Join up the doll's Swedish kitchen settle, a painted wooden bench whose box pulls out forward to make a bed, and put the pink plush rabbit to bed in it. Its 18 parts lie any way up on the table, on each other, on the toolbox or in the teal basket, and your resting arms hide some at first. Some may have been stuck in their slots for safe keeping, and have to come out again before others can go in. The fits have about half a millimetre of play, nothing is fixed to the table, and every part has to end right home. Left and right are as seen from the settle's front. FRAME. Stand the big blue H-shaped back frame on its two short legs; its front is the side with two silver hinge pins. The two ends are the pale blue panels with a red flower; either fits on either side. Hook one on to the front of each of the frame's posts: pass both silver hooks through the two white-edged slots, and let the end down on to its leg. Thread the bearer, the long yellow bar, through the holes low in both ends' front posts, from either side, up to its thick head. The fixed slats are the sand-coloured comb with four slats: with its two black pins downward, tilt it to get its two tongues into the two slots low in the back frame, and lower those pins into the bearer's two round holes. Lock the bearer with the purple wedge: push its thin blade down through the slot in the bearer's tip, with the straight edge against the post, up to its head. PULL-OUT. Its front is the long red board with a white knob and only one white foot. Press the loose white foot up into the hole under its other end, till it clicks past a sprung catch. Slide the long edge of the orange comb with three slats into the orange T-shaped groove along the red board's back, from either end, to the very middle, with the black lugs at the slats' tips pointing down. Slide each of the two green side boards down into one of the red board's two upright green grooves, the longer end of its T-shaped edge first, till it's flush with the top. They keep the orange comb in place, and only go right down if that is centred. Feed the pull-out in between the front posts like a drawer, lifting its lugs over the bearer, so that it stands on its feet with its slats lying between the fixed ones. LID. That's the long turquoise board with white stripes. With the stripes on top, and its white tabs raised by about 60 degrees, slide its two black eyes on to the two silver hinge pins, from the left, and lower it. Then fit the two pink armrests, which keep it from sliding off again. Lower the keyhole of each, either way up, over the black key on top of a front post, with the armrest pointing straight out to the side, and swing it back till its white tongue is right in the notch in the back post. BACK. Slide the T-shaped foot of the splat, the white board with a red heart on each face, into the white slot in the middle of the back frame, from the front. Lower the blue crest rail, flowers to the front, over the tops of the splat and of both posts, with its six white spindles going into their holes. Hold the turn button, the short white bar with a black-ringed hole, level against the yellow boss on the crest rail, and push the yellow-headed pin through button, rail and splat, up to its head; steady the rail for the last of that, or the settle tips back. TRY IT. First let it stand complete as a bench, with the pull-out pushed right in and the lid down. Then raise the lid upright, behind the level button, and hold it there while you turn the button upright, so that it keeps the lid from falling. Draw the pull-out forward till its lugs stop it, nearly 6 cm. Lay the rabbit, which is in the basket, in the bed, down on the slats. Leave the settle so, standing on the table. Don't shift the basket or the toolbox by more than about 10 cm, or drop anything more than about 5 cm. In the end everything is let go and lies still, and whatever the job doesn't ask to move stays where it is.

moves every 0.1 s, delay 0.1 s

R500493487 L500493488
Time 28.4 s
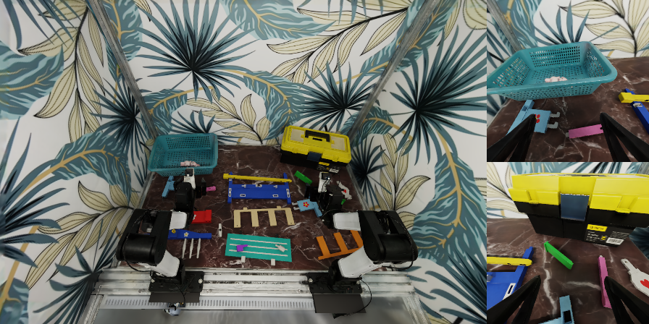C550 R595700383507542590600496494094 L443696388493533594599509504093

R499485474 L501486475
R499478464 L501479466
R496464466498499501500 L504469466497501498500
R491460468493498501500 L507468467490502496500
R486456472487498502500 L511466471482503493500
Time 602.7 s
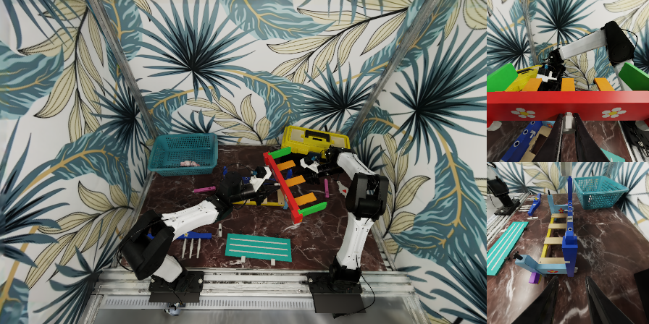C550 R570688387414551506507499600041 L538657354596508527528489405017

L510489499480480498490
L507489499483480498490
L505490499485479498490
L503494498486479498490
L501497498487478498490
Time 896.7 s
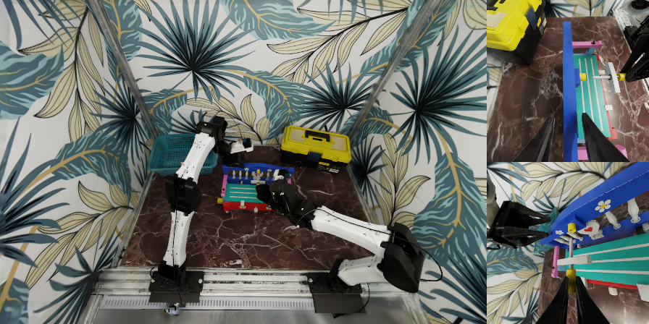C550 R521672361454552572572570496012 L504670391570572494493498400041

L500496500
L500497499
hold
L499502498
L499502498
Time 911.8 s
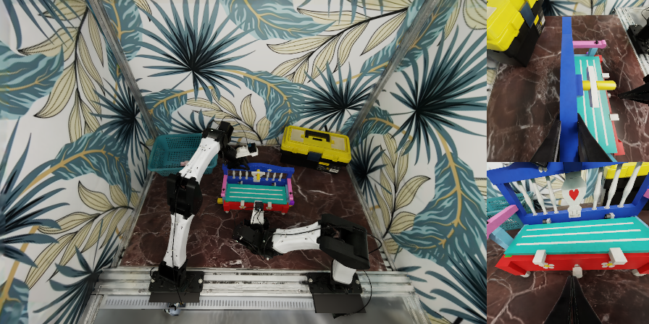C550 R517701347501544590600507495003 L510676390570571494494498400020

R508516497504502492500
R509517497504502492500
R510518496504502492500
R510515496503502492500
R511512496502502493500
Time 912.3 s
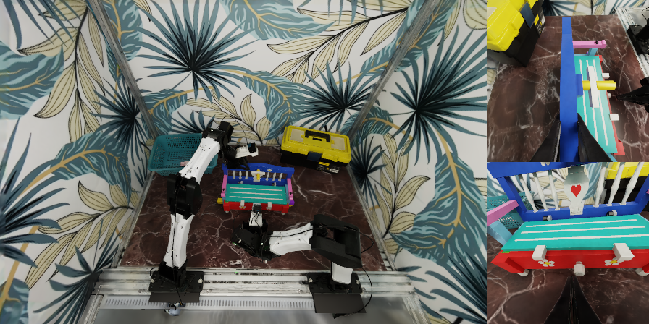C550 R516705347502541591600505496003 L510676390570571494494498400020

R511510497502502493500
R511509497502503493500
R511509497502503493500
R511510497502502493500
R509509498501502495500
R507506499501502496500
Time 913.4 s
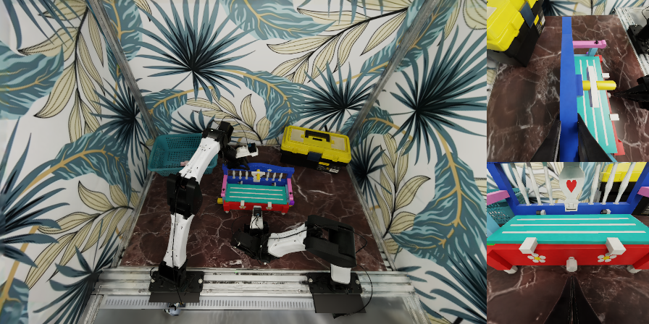C550 R519707346507539592600498493003 L510676390570571494494498400020

hold
R499500503
R500501505
R500501507500500501500
R500502509
R501504510
R502505510
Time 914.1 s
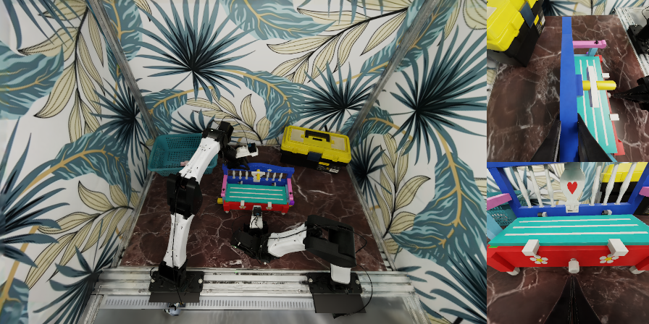C550 R518707347506538592600500493003 L510676390570571494494498400020

R501504509
R500504507
R500504506
R500504506
R500505506
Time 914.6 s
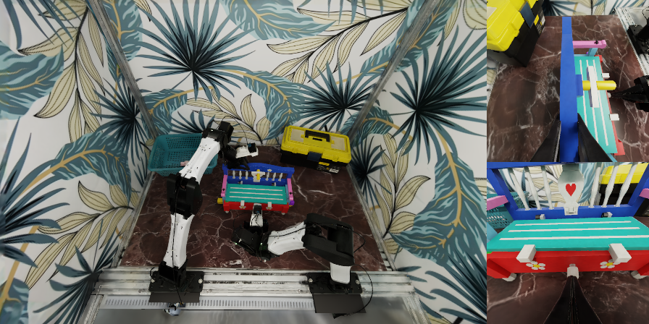C550 R519707349507537593600500492003 L510676390570571494494498400020

R500505506
R500505506
R500505507
R500505507
R501506508
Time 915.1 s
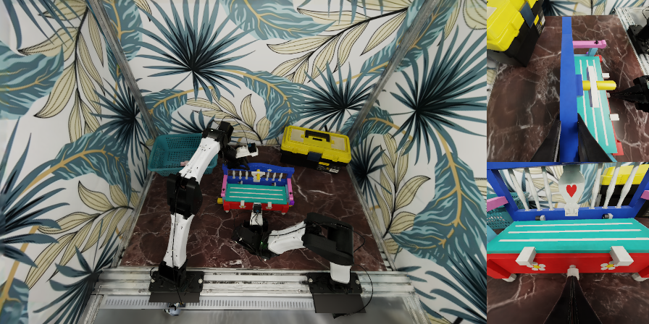C550 R519707350507537593600500492003 L510676390570571494494498400020

R501506508
R501506507
R501506505
R501506504
R501506504
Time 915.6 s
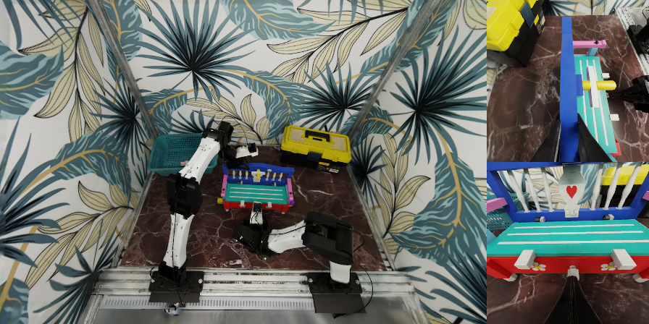C550 R519706351507537593600500493003 L510676390570571494494498400020

R501506503
R501506502
R500500500500500500500
hold
hold
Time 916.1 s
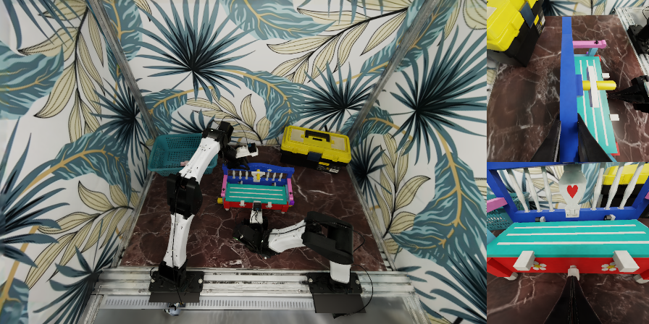C550 R519707352506537593600500493003 L510676390570571494494498400020

hold
L499499501
L498499502
L498499502500499500515
L498499502501499500515
L498499502501499500514
L498499502
L498499502
L498498502
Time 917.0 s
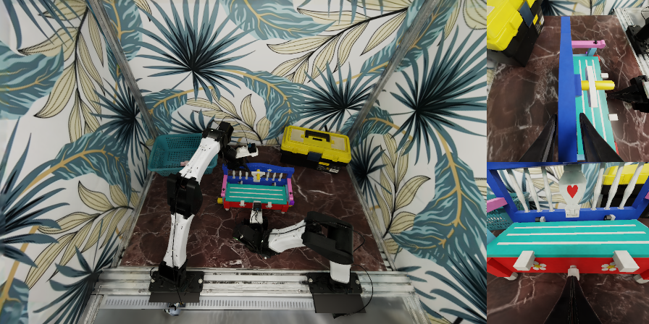C550 R519707352506537593600500493003 L510676390570571493493497400034

L498498503
L498495503
L498496503
L498496502
L499496501
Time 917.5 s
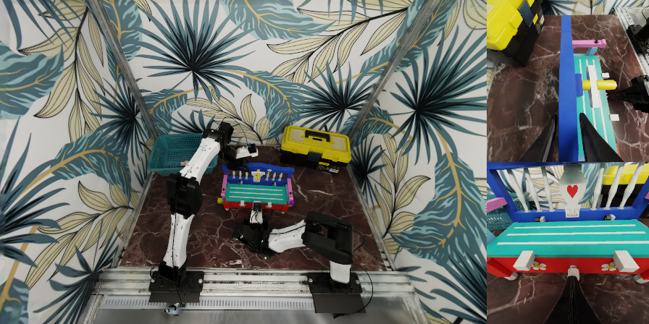C550 R519707352506537593600500493003 L510677390570571493493497400034

L499496500
L499496500
L499497500
L499497500
hold
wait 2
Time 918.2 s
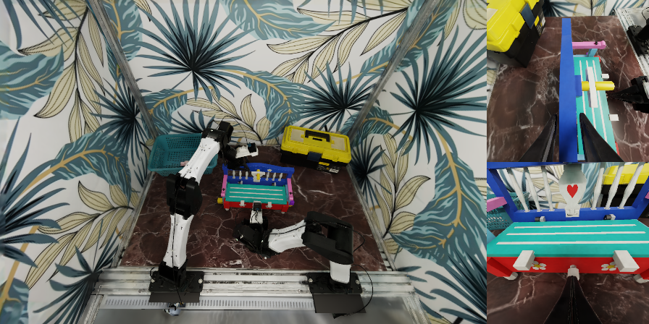C550 R519707352506537593600500493002 L510675390570571494494498400034

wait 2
R499498494 L493494500
R498495487 L486488501
R497493482 L481481501
R495488480 L477480501
R496478485502500508525 L486479493501500502500
R500469493503502513525 L497480485502499503500
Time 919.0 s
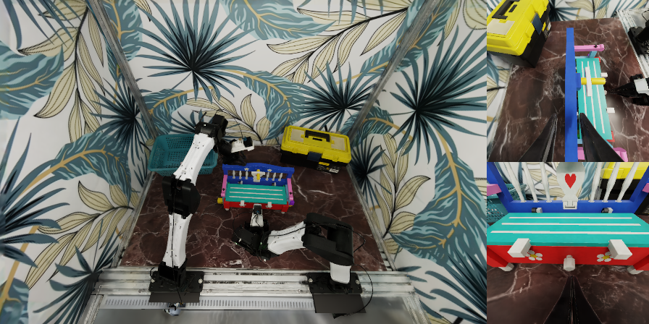C550 R520709348508541591600496493008 L504666392571571500496503400034

R504461499504504518513 L505477481504498505500
R505461500503504520500 L508464478509495504500
R506467499502504520500 L508458480512493504500
R507473500501503519500 L506462483512491503500
R507473500501503520500 L505466488513487503500
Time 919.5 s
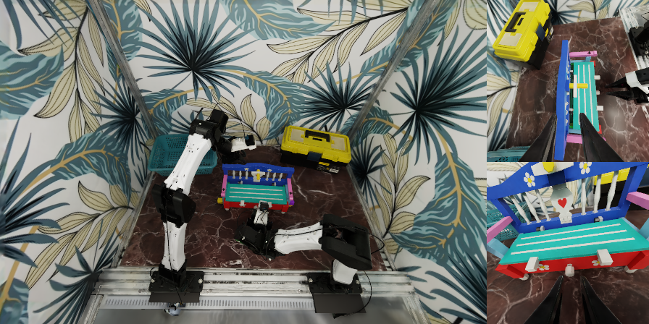C550 R521699348505540591598515488026 L505652383568573509500513401034

R508471500501503523500 L506471489512483502500
R504474499501502520500 L505480495509485502500
R505474499501502522500 L506480499510482499500
R505474500501502523500 L506483501510479498500
R507472501502503526500 L507492500509476497500
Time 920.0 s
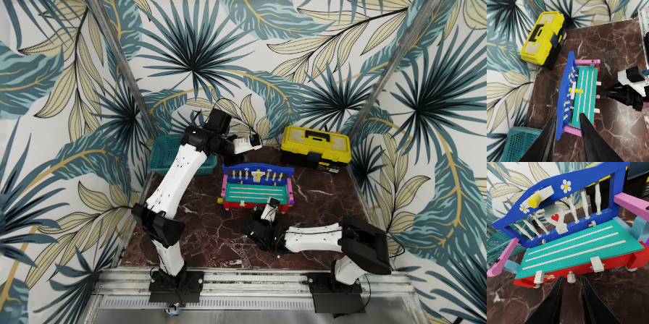C550 R525693349500542591592535483026 L506640374563572530515526405034

R506468502502503529500 L510489502510474494500
R505468501503503530500 L509494507509472492500
R505469501503503531500 L509498512508470490500
R505470501503502531500 L509504513507470488500
R506471501503502531500 L508506512507470487500
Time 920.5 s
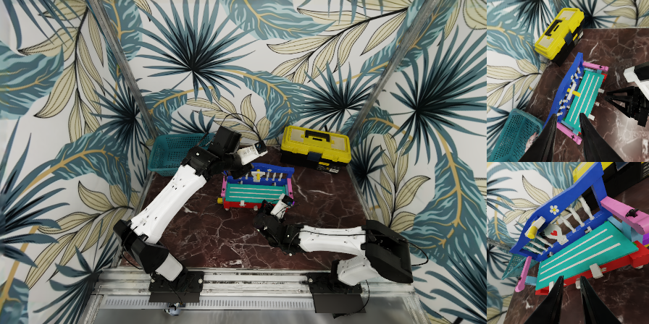C550 R530685350494541591577560478026 L510641368555567550541531414034

R505470501504501531500 L507506510507471485500
R504469502504501531500 L506503509508472483500
R504470502504501531500 L504503507509472481500
R505469502505501531500 L503503506509473480500
R505471501505500531500 L503505504508473479500
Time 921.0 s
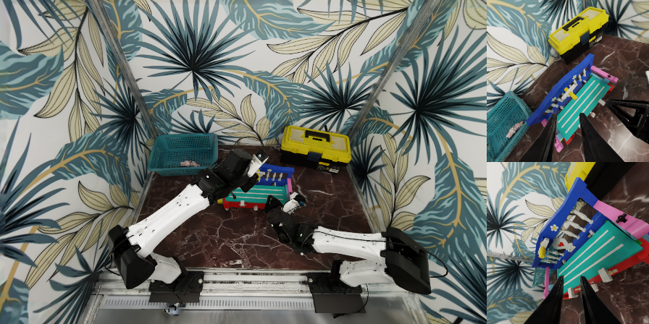C550 R535679352486536592552582476026 L512650365546559566567526430034

R505472501506499531500 L502507503508473478500
R505473501506499532500 L500514500508473478500
R505473501507499532500 L498520498507474478500
R503475501507498530500 L497524498507475480500
R502476500508498528500 L496525499507476481500
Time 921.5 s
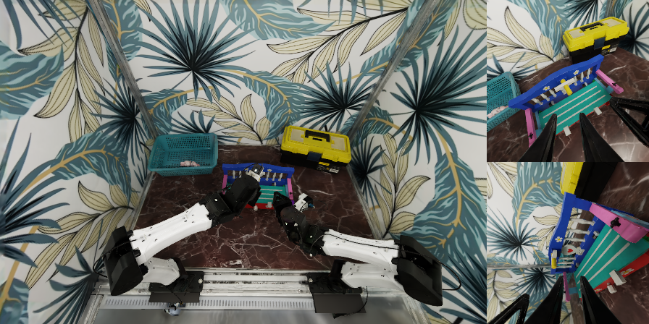C550 R539675354480528594524594477026 L513661360536550579586513452034

R501477500508497526500 L496522499507478483500
R499477498507497520500 L495525499506480485500
R497476498507497515500 L494529498505482488500
R496477497506498511500 L494536497504483491500
R497480496506498508500 L492540495504485494500
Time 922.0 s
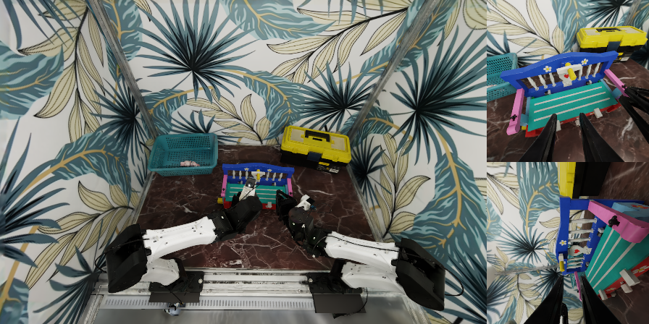C550 R541674355475522594506598479026 L511674356526543586596501471034

R498482496505498507500 L491539494504486495500
R498483496505498506500 L490536494504487496500
R498486497504499505500 L493524497504489496500
R498492498503499502500 L493520498505490497500
R499497499 L492518498505491499500
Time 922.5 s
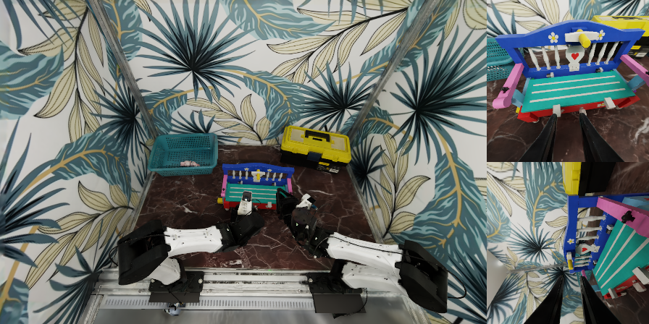C550 R541670355473516595500599483026 L508689352518542589598498482034

L491520497504492501500
L491519497503493502500
L492515498503494501500
L492514499503495501500
L493514498503495502500
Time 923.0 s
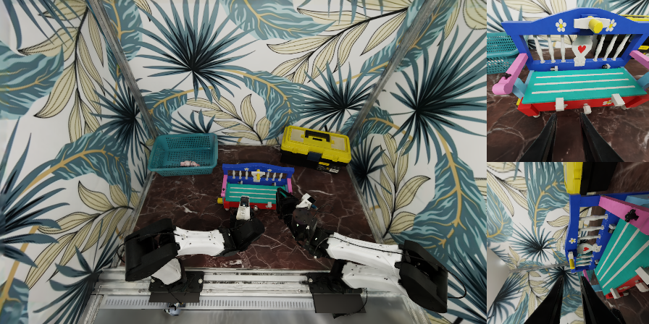C550 R541670355473515595499599484026 L506694350513540591599497487034

L494514498502496503500
L494513498502496503500
L493513498502496503500
L494511499502496503500
L495509499502497503500
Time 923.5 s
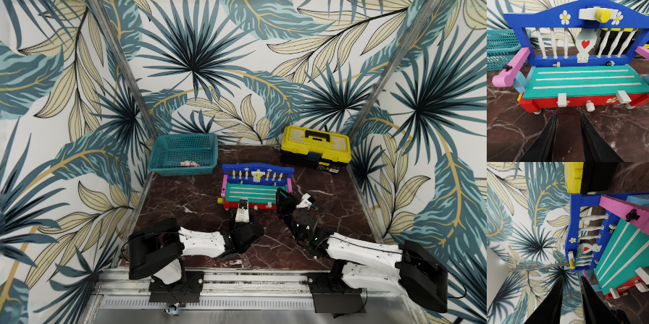C550 R541669355472515595500599484026 L505697350511540591599497489034

L496507500502497503500
L496506500502497503500
L495507500502497503500
L496507500502497503500
L496506500502498503500
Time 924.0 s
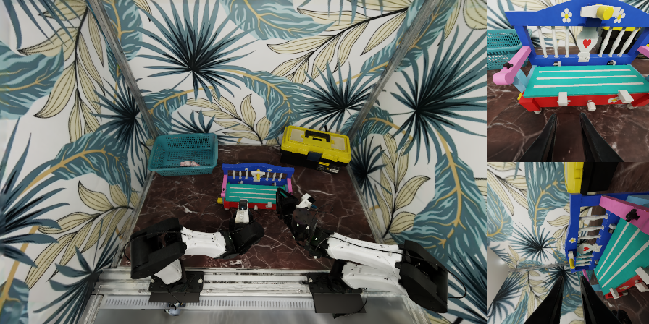C550 R541669355472515595500599484026 L505698349510539592600497490034

L497502500
hold
hold
hold
hold
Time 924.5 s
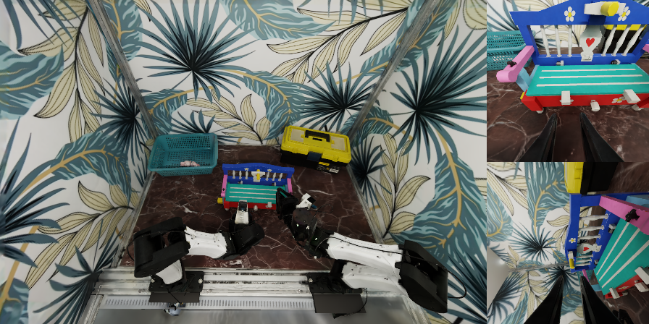C550 R541670355472515595500599484026 L504699350508537592600499492034

hold
hold
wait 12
L499504509
L498506515499499500500
L499507519
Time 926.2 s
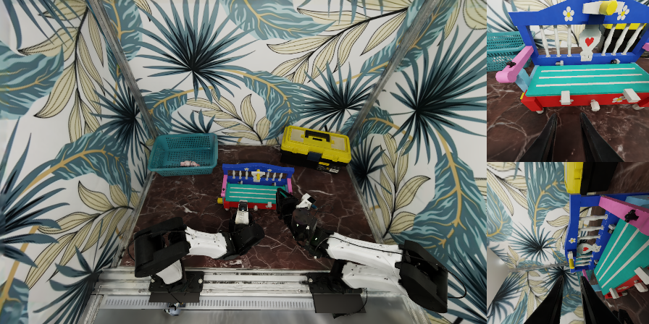C550 R541670355473515595500599484026 L504699350507538592600500492034

L500503516
L504500514501501497500
L505498513501501496500
L504499513501500497500
L503499513501500497500
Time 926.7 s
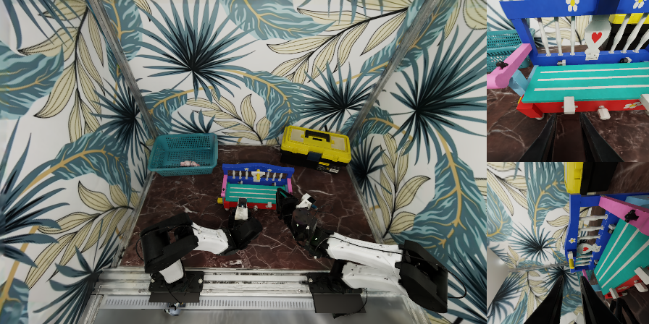C550 R541670355473515595500599484026 L503702355506538592600502493034

L504499513501500497500
L504498513501501496500
L505497513501501496500
L506495511501501496500
L506496508501501497500
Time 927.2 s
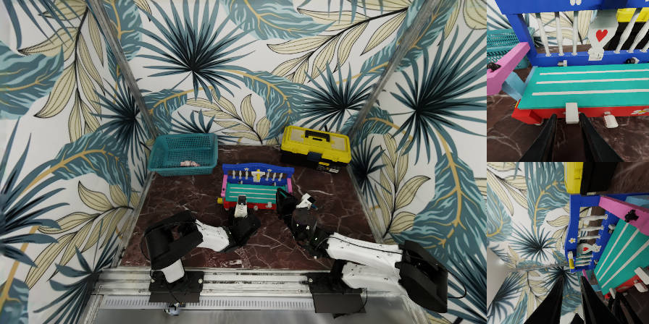C550 R541670355473515595500599484026 L502704358505539592600502493034

L506495506501500497500
L505494506501500496500
L505494506501500496500
L505493506501500496500
L504494506501500496500
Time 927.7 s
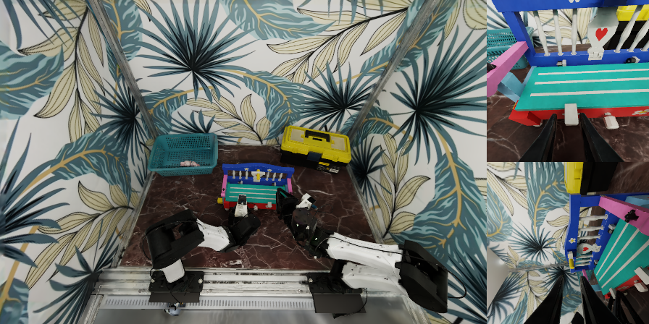C550 R541670355473515595500599484026 L503704359506539592600502493034

L503495504
L502498502
hold
hold
hold
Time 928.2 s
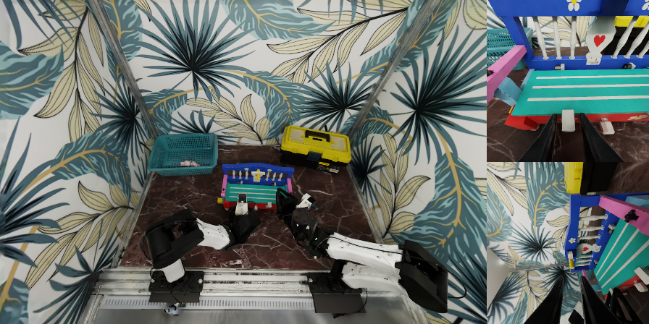C550 R541670355473515595500599484026 L504703360507538592600499493034

L500500500500500500495
L499500500500500501495
L499500500500500501495
L499500500500500500495
L499500500500500500495
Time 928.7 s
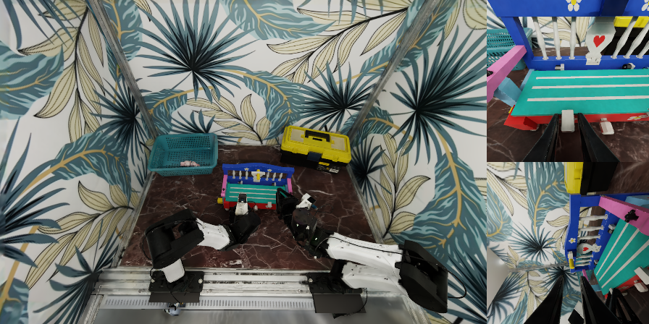C550 R541670355473515595500599484026 L504703360507538592600499493028

L500500500500500500495
L500500500500500500495
L500500499500500500495
L500500499500500500495
L500500499500500500495
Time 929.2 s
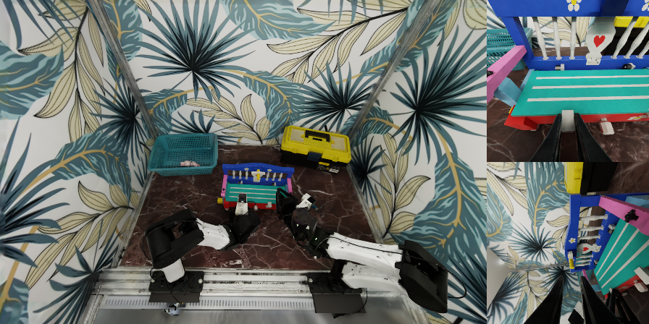C550 R541670355473515595500599484026 L504703360507538592600499493019

L500500500500500500495
L500500500500500500495
L500500499500500501495
L500500500500500500495
L500500500500500501508
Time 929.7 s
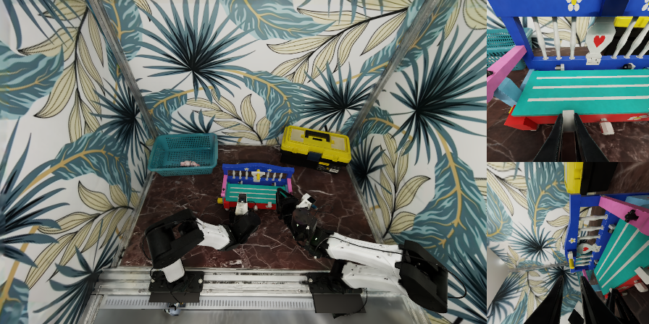C550 R541670355473515595500599484026 L504703360507538592600499493016

hold
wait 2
L499498500499500501500
L499495500497499501500
L499486500492500501500
L499477501488500501500
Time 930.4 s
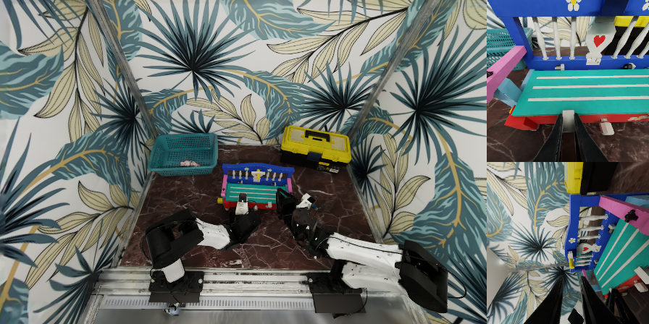C550 R541670355473515595500599484026 L504702360507539592600499493016

L499471503485500500500
L499467505484500500500
L499467508483500499500
L499468509483500499500
L498469512483500499500
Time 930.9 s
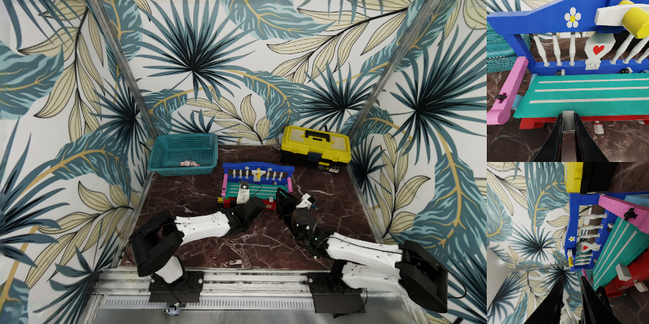C550 R541670355473515595500599484026 L504693363505557582600501493016

L498469514483499498500
L498472516483499499500
L498481515481500501500
L498487515480501502500
L498486517481500501500
